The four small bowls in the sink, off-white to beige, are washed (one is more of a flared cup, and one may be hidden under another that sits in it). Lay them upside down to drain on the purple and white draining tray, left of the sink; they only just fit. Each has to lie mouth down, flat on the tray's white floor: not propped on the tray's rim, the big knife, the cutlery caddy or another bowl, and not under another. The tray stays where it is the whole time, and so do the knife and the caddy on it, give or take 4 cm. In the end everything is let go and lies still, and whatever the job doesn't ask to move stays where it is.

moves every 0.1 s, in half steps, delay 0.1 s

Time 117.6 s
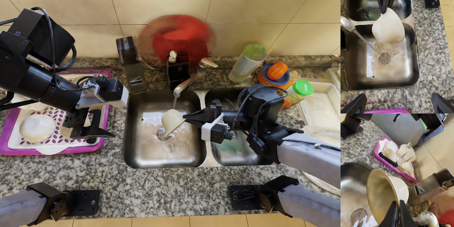C565 R512599294402516509495430571005 L471587287559581496496497400091

R450440478564464513496 L507488503504500495500
R447440478564464513496 L504488502
R447444478564464513496 L504490502
R450450478561466512496 L503490501
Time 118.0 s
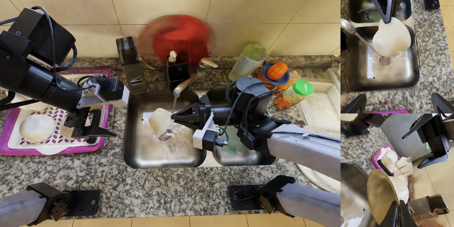C565 R503594292401512497488415550005 L471586287559580496496498400091

R455458479555470514496 L503490501
R465466480544474512496 L503490501
R472472483538476511496 L503490501
R476468485534480511496 L502490499
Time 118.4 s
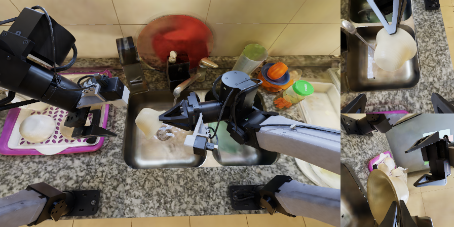C565 R495591289401511487485406529005 L472586287560580496496498400091

R479470487530480509496 L503490501
R483476485524482508496 L503490501
R486478486522484507496 L502490499
R486482486519484507496 L501490502
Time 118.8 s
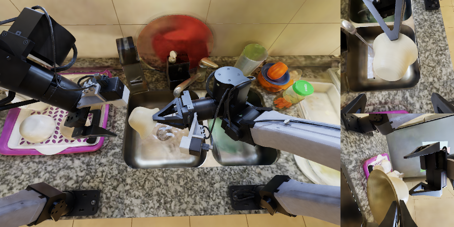C565 R492589289402510483487402516005 L472586287560580496496498400091

R484482484519482507496 L502490499
R488480489516484506496 L502490499
R495480489512488504496 L501490502
R499482488508490504496 L502490499
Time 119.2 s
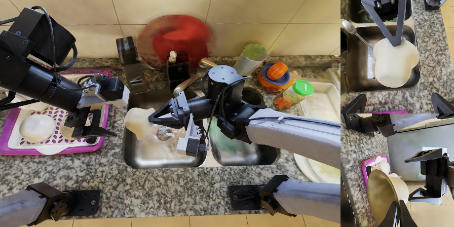C565 R489589288403511479487401509005 L472586287560580496496498400091

R501484490505490504496 L502490499
R501482490505492504496 L500490500
R501482490505492504496 L500490500
R501482490505492504496 L502490499
R501482490505492504496 L502490499
R502482492505492504496 L501490502
R502482492505492504496 L500490500
R502482492505492504496 L500490500
R502482492505492504496 L500490500
R502482492505492504496 L500490500
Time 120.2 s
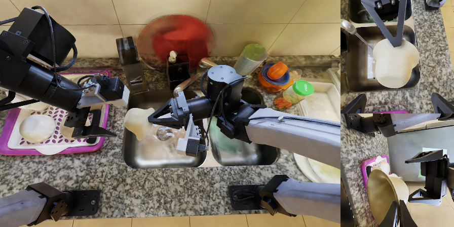C565 R489589288403511479487401508005 L472586287560580496496498400091

R502484492502494503496 L500490500
R502484492502494503496 L500490500
R502484492502494503496 L501492502
R501484494502494503496 L501492502
R501484494502494503496 L500492500
R501484494502494503496 L500492500
R501484494502494503496 L500492500
R501486494504494502496 L501492502
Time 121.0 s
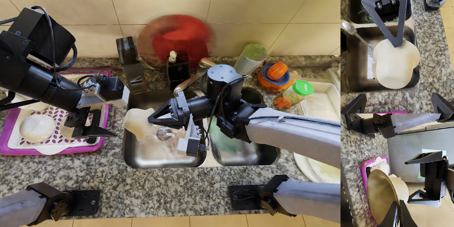C565 R489588287403510477488401507005 L472586287560580496496498400091

R501488494 L501492502
R502490496 L501494502
R502490496 L500494500
R502490496 L500494500
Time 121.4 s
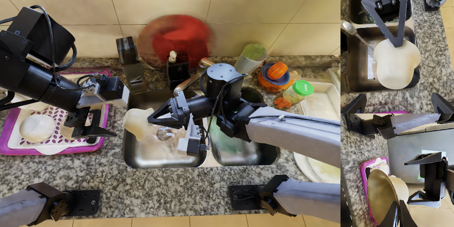C565 R489588287403511476487401507005 L472586287560580496496498400091

R502488496 L500494500
R502488496 L501496502
R502488496 L501496502
R502488496 L511500502501506494500
R502488496 L521506506501510490500
R502488496 L532512508500514486500
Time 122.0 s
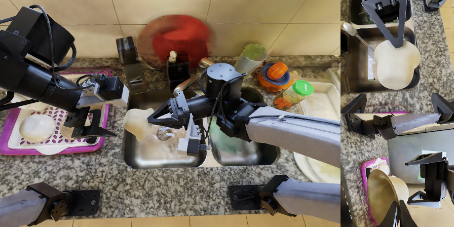C565 R489588287404511476487401507005 L472585287561579496496499400091

R501490497 L537522509499516484500
R502492499 L536528507496516486500
R502492499 L531534503494514492500
R502492499 L524534501495510496500
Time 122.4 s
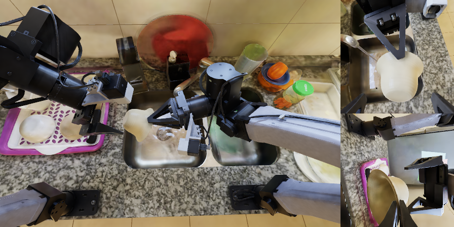C565 R489588287404510475487401507005 L477585289567574494490500400091

R502492499 L521536498496508498500
R502492499 L516536499496504501500
R502492499 L514536500494502502500
R502492499 L516536499494502502500
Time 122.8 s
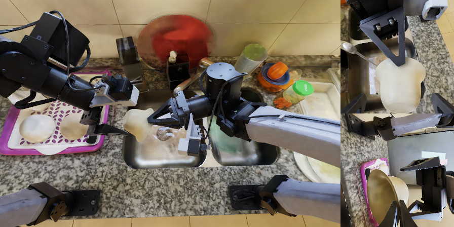C565 R489588287404511475487401507005 L480587289569572492487502401091

R502492499 L513536498492500503500
R502494499 L509532499492500503500
R500496500 L504528499492498503500
L502528499493498504500
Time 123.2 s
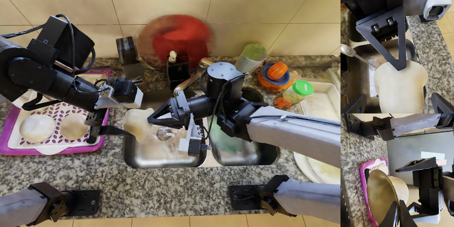C565 R489587287404510475488401506005 L481588288569572492486503401091

L501528497492500506500
L501526497492500506500
L499526498492500506500
L499526498492500506500
L499526498492500506500
L499526498492500506500
L499526498492500506500
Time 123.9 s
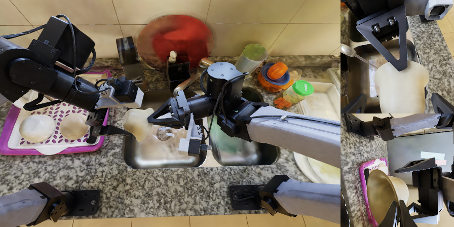C565 R489587287404510475488401506005 L482588289569572492486503401091

L499524498493500504500
L499516496
L499508498
L500504500
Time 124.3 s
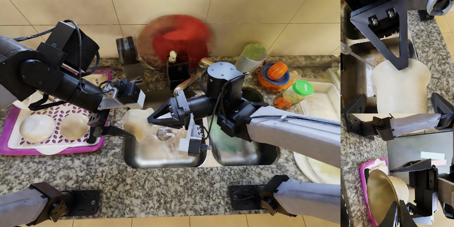C565 R489587287404510475488401506005 L482591288568573490486499401091

L500504500
L500504500
L500504500
L500504500
L500504500
L500504500
L500504500
L498504501
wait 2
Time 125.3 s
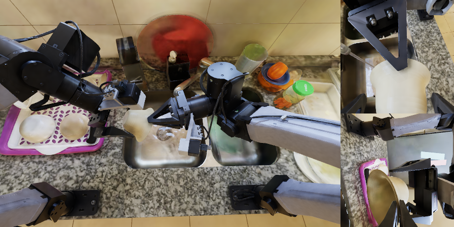C565 R489587287404510475488401506005 L482591288568573490486499401091

hold
L498502501500500500460
L498502501500500500460
L498502501500500500473
L499500503502500499477
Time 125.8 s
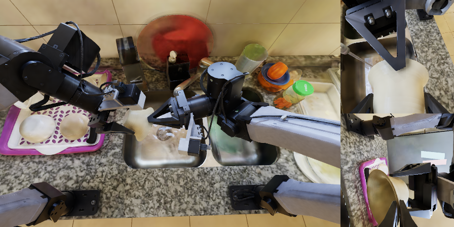C565 R489587287404510476488401506005 L482591288568573489486498401069

L499500503502500499477
L499500503500500500477
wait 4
R502496499500500500538 L501500502
R502494499500500500538 L500500500
R502496499500500500524
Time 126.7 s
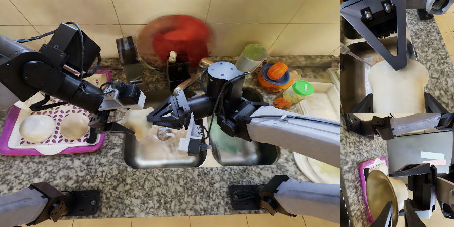C565 R489586287404510475488401505030 L482592288567573489486498401069

L499494498
R507500500 L494490499
R511500502 L491486501
R532500508498502497508 L472478504502498506490
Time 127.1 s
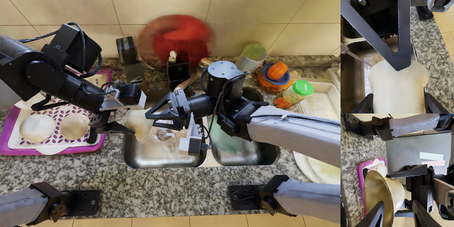C565 R489586287404509474489401505042 L482592288567573489486497401069

R548500511498502497508 L455470508503496512490
R562502517495504496527 L431472519504494521490
R566508516491502494523 L416482522504492528490
R556516508488500493511 L421494514502494528490
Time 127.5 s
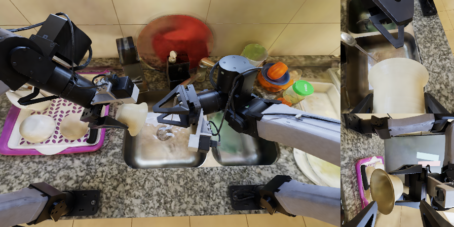C565 R495582289403508476492400500067 L476589292564576492490499401069

R544520502487500492520 L418508511501496531490
R534518497487500492520 L417514512499496532490
R531514499488500493510 L411518518500496533490
R524512501488500493500 L410522519500496533490
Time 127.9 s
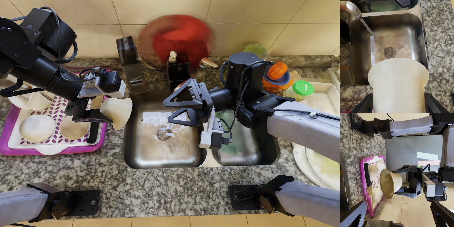C565 R501583290404508475491400501092 L464592296554584495495498400069

R517514501488502493500 L408522520500498533490
R512516497488502493500 L410522519500498533490
R511516498488502493500 L409520522500498533490
R511514498488502493500 L408520520499498534490
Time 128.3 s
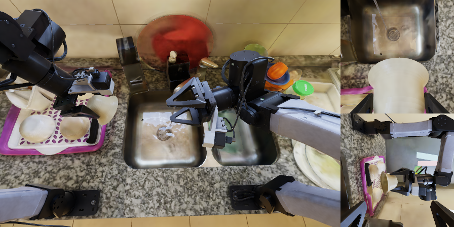C565 R502582290404509474491400500092 L452598302541591497500497400069

R512514499487502494500 L408518520499498534490
R510512501487504494500 L405516520499498534490
R510512501488504493500 L403512521499498534490
R510514501488504493500 L402510522500498536490
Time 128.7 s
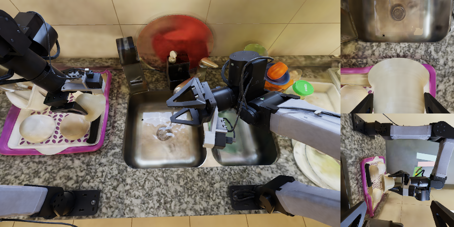C565 R502583290404509474491400500092 L439603307528596498504497400069

R510514501488504493500 L403508524500498536490
R510512501488504493500 L401510525500498536490
R510512501488504493500 L401508528502498535490
R510512501488504493500 L400512530502498535490
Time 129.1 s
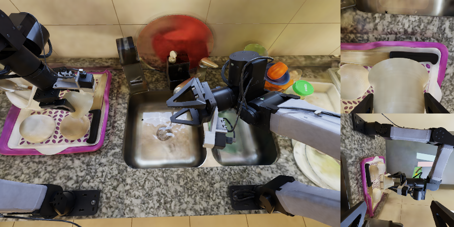C565 R502583290404509474491400500092 L426607311514599497508496400069

R508512502488504493500 L401512532502498535490
R509512503488504493500 L406512531502498535490
R509512503489504495500 L427504524503500529490
R508512502489504495500 L438502519502500528490
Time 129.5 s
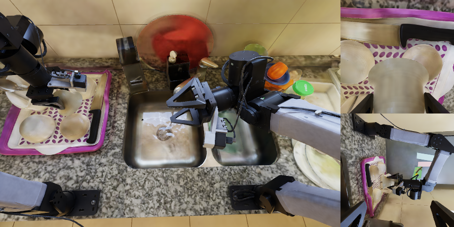C565 R502583290404509474491400500092 L413612315501600496511496401069

R510514501487504494500 L444502518502500525490
R510514501487504494500 L446506517501498526490
R510514501487504494500 L448504515501498523490
R510514501487504494500 L454502511500498522490
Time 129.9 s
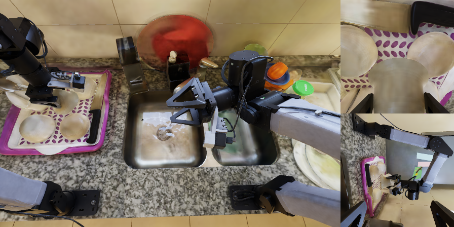C565 R502583290404509474491400500092 L408615318493600496512497401069

R510514501487504494500 L459498508501498519490
R509514499487504494500 L462500504499498517490
R508514497489502495500 L465502502498498518490
R504514495489502495500 L467504500497498517490
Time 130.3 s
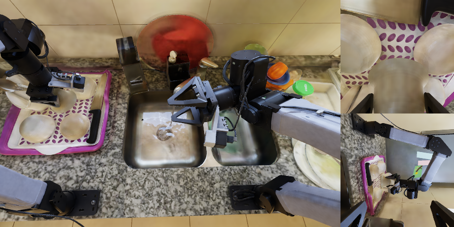C565 R503582291404509475491400501092 L405617320488599498513499401069

R504514495491502494500 L469506497495498518490
R504514495492500496500 L472502494496498515490
R502514496492500496500 L476498492496498512490
R503514498495502496500 L479496490495498511490
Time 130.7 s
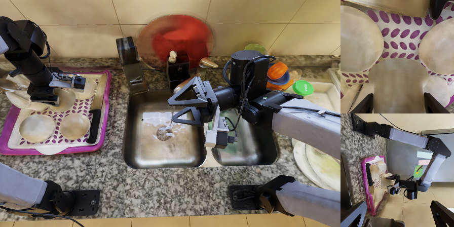C565 R503582290404509475490401503092 L403618321485599498513500401069

R502512499 L481496489495498511490
R502512499 L482496488495498511490
R502512499 L482496488497498509490
R502512499495500496500 L482496488496498508490
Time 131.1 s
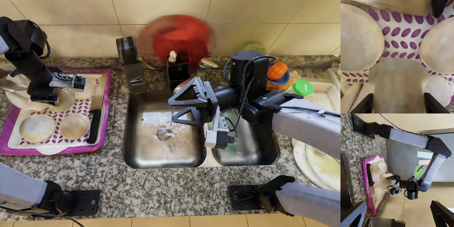C565 R503583290404509475490401503092 L403618321484599498513500401069

R502514499495500496500 L484496487496498508490
R502512499 L484494487496498508490
R502508499 L484494487496498508490
R500508500 L484494487496498508490
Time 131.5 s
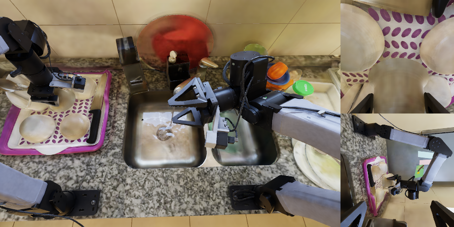C565 R504583290404510475489401505092 L403619321484599498513500401069

R500508500 L484494487496498508490
R501508502 L484494487496498508490
R501508502 L485496488496498508490
R500508500 L488496489494498506490
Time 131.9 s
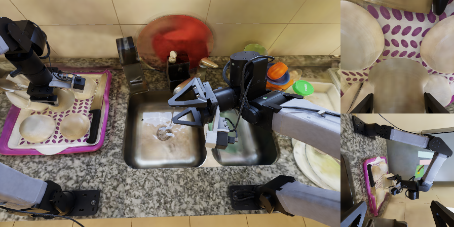C565 R504583290404510475489401505092 L402618321483598498513500401069

R501506502 L493496490
R501506502 L496496491
R500508500 L498496489
R501506502 L498498489
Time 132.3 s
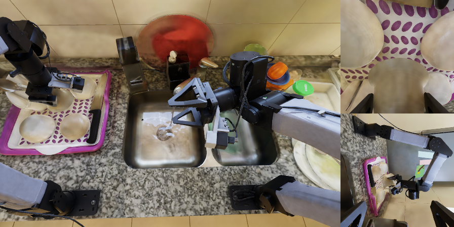C565 R504583290404510475489401505092 L401618321481598497514500401069

R501506502 L499498491
R501506502 L499498491
R501506502 L499496491
R501506502 L499498491
R500506500 L499498491
R500504500 L499496491
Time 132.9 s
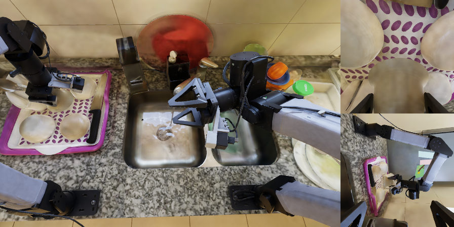C565 R504583290404510475489401505092 L401618321481598497514500401069

L499498491
R498504501 L493504490
L488512489497498502490
L483526489
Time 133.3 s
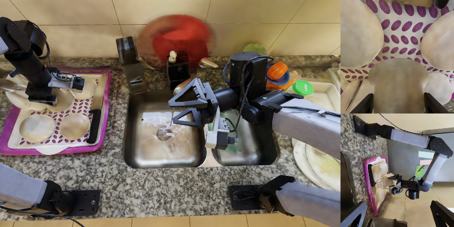C565 R504584290404510475489401504092 L400618320481598497514500401069

L481532493499500503490
L484528501
L488524508
L491522511
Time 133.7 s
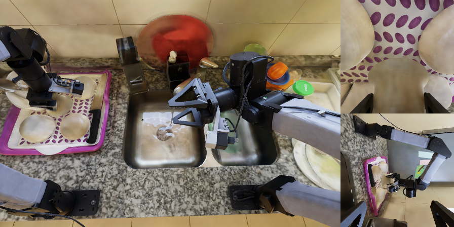C565 R504584290404510475489401504092 L398623318481598495516498401069

L492522510
L493524507
L494518506
L494516506
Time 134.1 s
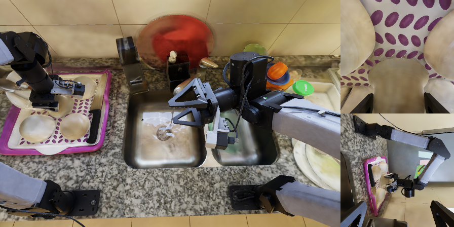C565 R504584290404510475489401504092 L398626319480598496516499401069

L494518506
L495516503
L494512502
L497506502
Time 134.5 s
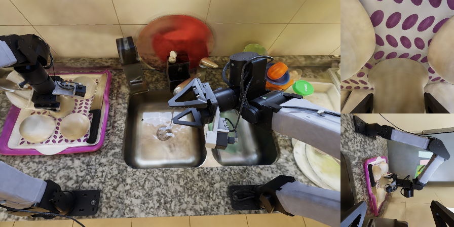C565 R504584290404510475488401505092 L397628319480598496516500401069

L497504502
L497504502
L496504501
L497504499
L497504499
L497504499
L497504499
L497504499
L498504501
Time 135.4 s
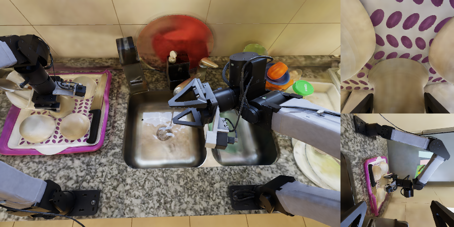C565 R504584290404510475488401505092 L397628320480598497515500401069

L498504501
L498504501
hold
hold
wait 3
